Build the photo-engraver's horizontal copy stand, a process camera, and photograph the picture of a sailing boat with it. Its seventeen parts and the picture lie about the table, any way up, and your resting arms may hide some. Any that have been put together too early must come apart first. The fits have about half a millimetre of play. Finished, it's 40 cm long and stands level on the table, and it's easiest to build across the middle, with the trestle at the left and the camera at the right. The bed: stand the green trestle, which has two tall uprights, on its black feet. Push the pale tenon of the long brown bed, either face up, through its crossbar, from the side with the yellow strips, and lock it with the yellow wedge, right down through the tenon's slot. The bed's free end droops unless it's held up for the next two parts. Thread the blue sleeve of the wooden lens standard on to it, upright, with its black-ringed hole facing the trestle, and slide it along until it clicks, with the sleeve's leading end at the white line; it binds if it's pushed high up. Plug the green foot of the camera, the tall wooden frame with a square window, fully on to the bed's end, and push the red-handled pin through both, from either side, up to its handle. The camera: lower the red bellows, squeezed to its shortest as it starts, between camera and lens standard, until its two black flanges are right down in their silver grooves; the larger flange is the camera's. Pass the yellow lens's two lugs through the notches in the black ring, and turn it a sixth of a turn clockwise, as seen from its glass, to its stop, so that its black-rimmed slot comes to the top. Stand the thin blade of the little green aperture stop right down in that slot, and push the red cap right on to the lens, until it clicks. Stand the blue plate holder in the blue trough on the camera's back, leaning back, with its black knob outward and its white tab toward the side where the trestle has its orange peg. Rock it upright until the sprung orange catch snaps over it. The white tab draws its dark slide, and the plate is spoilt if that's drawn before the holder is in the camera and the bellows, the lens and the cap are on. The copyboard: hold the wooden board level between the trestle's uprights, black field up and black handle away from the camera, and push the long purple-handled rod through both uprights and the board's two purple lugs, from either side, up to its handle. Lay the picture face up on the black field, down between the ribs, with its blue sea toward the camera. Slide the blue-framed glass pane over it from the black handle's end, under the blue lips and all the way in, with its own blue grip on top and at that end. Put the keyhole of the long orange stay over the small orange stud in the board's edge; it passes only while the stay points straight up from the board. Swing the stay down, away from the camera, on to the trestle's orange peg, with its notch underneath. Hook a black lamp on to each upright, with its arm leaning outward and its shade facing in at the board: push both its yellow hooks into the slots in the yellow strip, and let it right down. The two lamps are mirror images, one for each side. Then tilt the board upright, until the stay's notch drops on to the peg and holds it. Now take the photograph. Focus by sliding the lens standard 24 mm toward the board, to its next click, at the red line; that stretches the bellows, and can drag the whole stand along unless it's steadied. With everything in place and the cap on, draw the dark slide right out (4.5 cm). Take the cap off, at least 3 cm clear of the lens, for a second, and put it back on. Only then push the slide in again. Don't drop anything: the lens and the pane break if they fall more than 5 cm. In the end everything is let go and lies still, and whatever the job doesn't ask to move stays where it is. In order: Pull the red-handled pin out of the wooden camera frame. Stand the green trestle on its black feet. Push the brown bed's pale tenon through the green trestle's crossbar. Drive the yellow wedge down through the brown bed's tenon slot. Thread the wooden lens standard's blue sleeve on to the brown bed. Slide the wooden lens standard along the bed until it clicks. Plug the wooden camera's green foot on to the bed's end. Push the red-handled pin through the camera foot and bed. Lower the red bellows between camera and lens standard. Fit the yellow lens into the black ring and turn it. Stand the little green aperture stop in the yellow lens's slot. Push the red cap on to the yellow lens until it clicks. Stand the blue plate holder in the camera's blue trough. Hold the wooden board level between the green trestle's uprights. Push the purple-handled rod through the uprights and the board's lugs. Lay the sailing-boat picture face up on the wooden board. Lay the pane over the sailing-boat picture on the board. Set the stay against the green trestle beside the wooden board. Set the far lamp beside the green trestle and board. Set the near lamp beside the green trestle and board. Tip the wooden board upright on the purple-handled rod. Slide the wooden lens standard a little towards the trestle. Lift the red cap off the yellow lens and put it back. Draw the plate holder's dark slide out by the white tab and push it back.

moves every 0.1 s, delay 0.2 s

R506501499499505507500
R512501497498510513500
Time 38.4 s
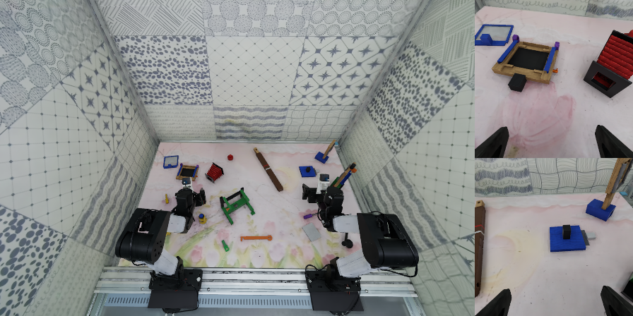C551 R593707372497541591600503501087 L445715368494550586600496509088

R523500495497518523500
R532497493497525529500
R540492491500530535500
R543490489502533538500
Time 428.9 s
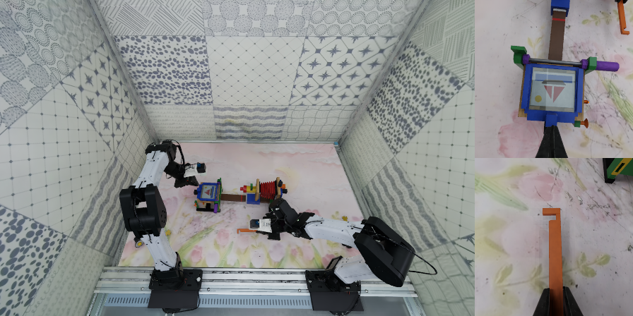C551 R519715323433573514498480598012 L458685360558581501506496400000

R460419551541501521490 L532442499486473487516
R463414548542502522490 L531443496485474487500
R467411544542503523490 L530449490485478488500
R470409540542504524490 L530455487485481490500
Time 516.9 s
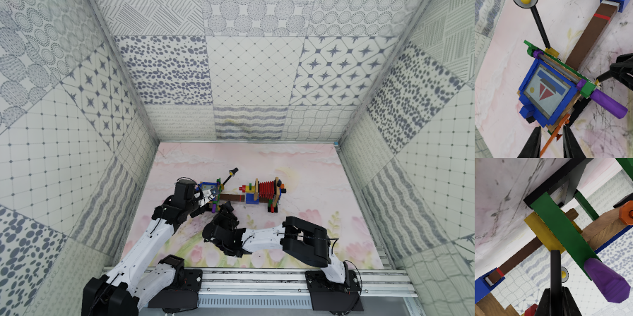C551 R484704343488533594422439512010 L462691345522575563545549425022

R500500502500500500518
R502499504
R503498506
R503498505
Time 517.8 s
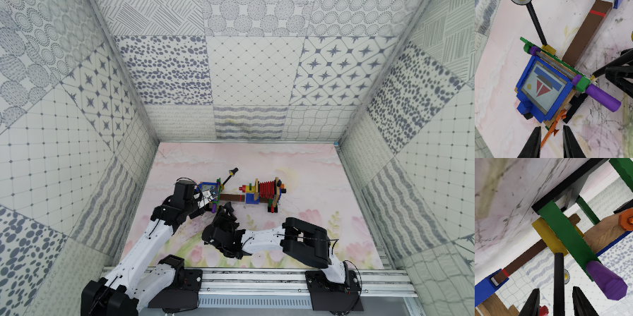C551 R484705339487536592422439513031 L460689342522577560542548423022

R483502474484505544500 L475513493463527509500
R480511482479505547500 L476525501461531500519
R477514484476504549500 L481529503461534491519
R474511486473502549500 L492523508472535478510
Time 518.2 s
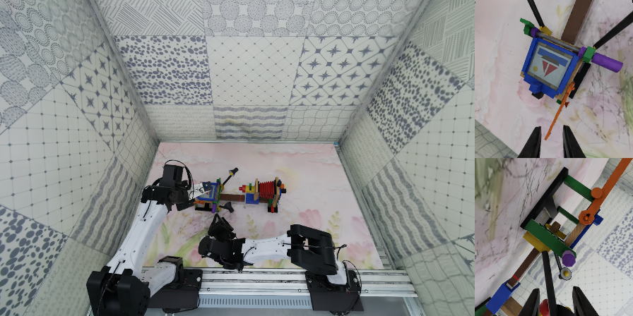C551 R478703329476539589448418523031 L449687347519592534526528408031

R471508487472501549500 L502514517483536468500
R470503488471500549500 L507515517490530466500
R469498489470499550500 L508514515494524466500
R471494490468500550500 L508510507495515473500
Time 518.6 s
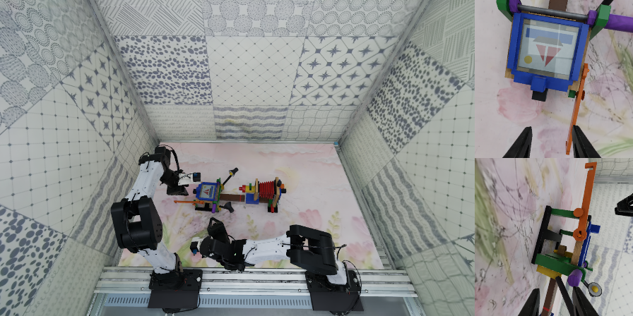C551 R471706325458545579487411544031 L441697359542591505502505400041

R471490490468500550500 L506506503495509480500
R474492491467502549500 L508500494495505486500
R478497493467503547500 L510497489494503489500
R484504496470503540500 L511496486494502491500
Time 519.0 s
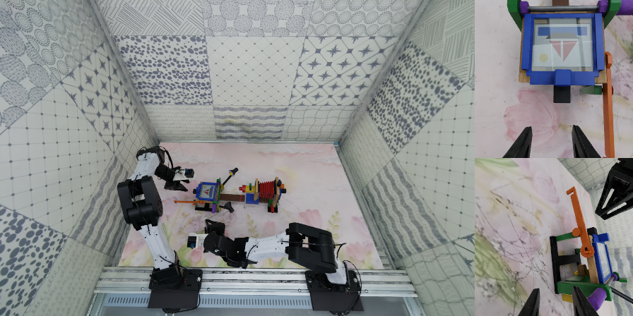C551 R464707323440544567523429567031 L440702366556583500491506401041

R489511497474503533500 L510496486493501492500
R494517497480502522500 L510497487493500493500
R498520497486501513500 L509497486492500493500
R500516498491501508500 L508498488493500494500
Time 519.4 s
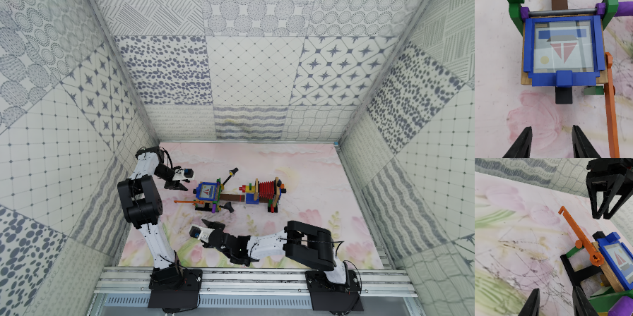C551 R461706323429537560546458579031 L440701366559581500490507401041

R500513499494500505500 L506499490494500496500
R501512500496500503500 L503499493496500497500
R502514500497500501500 L501499496
R503514500497500501500 L500500498
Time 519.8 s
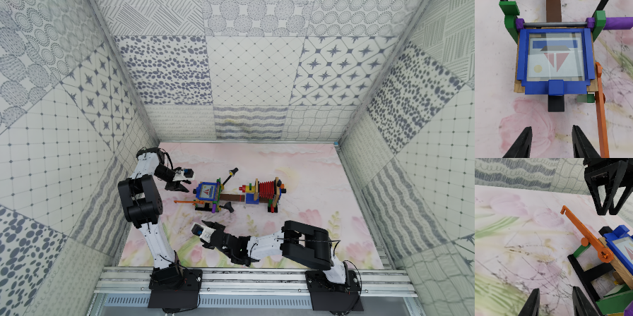C551 R460707323427535559548465581031 L442701363562578495490502401041

R503514500
R502513500
R501507500
hold
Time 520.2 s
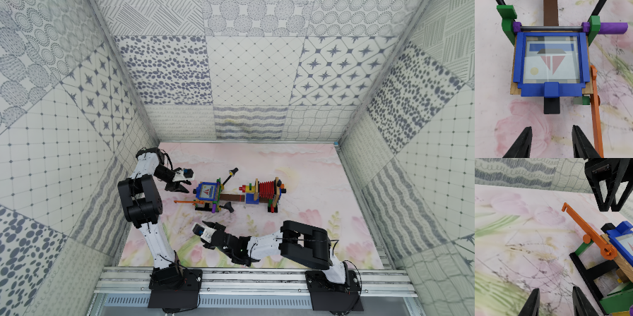C551 R461710323427537558548467581031 L442700362563577494490501401041

hold
hold
hold
hold
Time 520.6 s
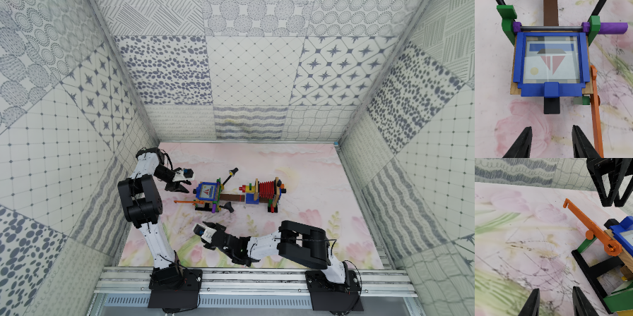C551 R460710323427536558549468581031 L442700362563577494490501401041

hold
L504507504502499502500
L507513506504499502500
L507514505504499502500
L509512503503499502500
L511507503503499501500
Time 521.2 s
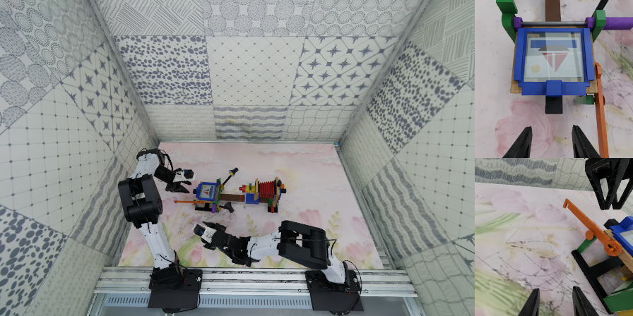C551 R460711323427536558549468581031 L443704363563578496490502400041

L511506501
L510502501
L509500500501499501500
L509499499
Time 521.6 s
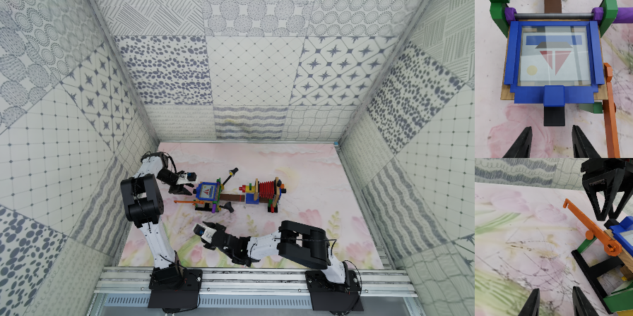C551 R461711323427536558549468581031 L445708363563578496490502400041

L510500497501500500500
L510500496
L508498498501500500500
L507495500
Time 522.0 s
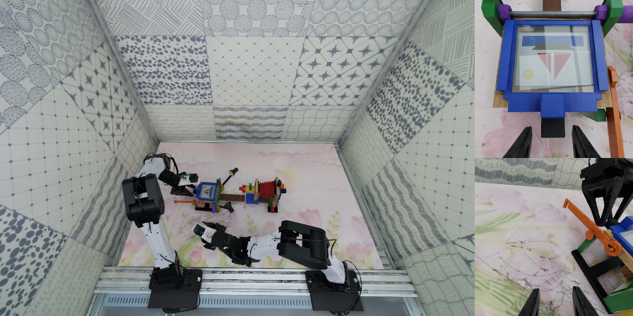C551 R461711323427536558549468581031 L446710362563578495490501400041

L505493501
L505494501
L505494501
L504493501
L504494500
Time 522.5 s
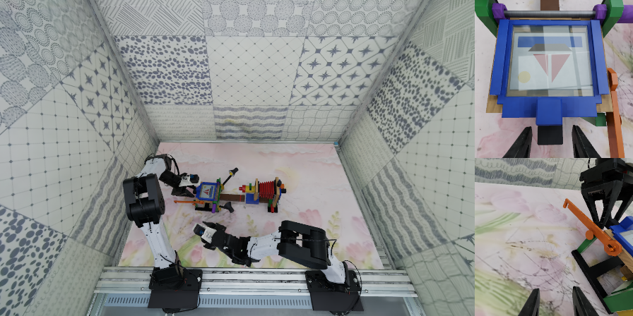C551 R461711323427536558549468581031 L447710362562578494490501401041

L502494500
L501496500
L501498500
hold
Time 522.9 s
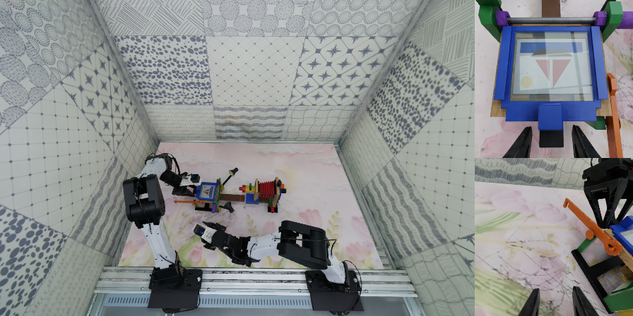C551 R461711323427537558548468581031 L448709362562578496490502400041

L500501499500500500495
L500500499500500500495
L500500500500500500495
L500499500500500500495
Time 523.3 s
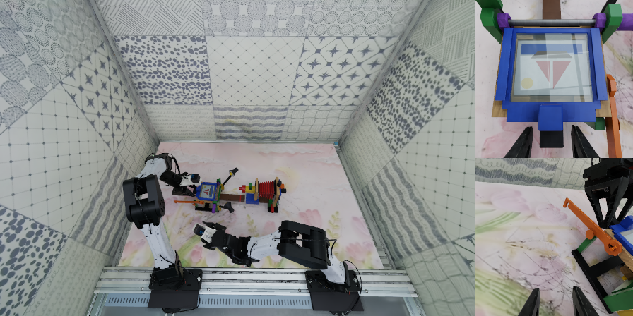C551 R461711323427537558548468581031 L448709362562578496490502400037

L500499500500500500495
L500499500500500500495
L500499501500500500495
L500500500500500500495
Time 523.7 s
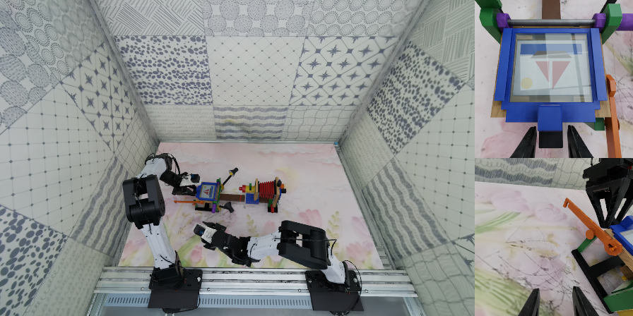C551 R461711323427537558548468581031 L448709362562578496490502400030

L500500500500500500495
L500500500500500500495
L500500500500500500495
L500500500500500500495
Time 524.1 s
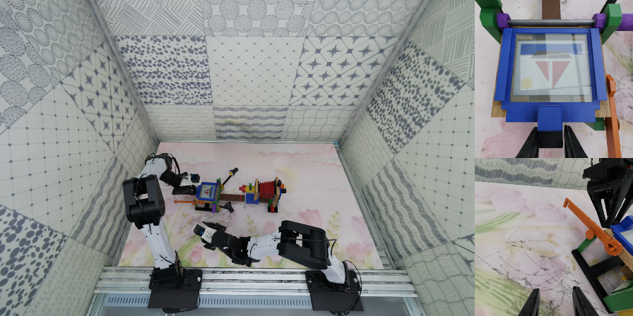C551 R461711323427537558548468581031 L448709362562578496490502400023

L500500500500500500495
L500500500500500500495
L500500500500500500495
L500500500500500500495
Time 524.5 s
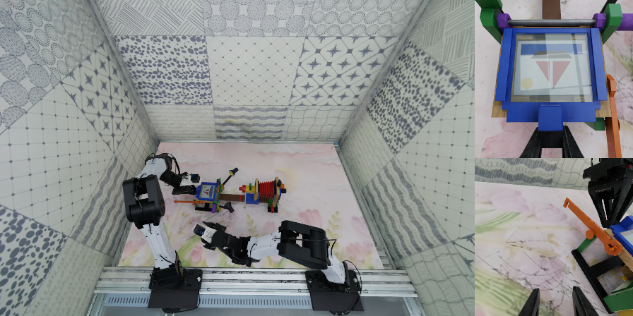C551 R461711323427537558548468581031 L448709362562578496491502400020

L500500500500500500509
hold
hold
hold
